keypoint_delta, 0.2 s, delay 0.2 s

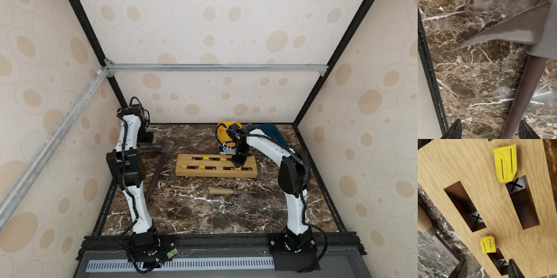R 163 777 481, 0 100 0, 44 1 90, 41. L -331 729 557, -10 99 9, 99 11 -3, 55. Camera 886, 1 77 64, 100 -1 0

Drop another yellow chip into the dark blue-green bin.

R499503501503500492506500501 L500500500505500500496499500
